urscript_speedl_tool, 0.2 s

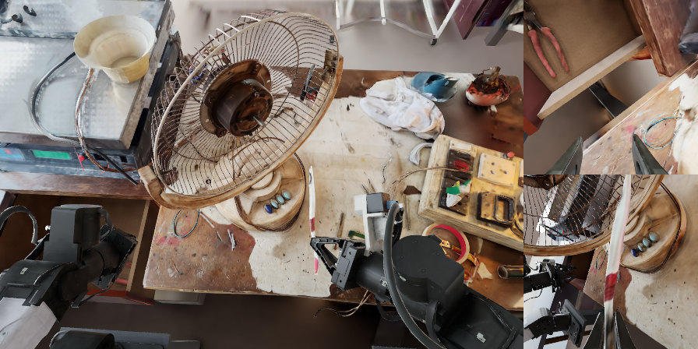R 82 547 142, -69 47 55, 66 72 21, 8. L -299 664 165, 0 91 42, 52 -36 77, 43. Camera 960, -2 89 45, 100 3 0

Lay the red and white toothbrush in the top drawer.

speedl(in_tool([-0.138, -0.160, -0.078, 1.02, 0.08, 0.94]), a=5) # right
rq_move(255) # right
speedl(in_tool([-0.229, 0.123, -0.146, -1.00, -0.51, 0.50]), a=5) # left
rq_move(135) # left
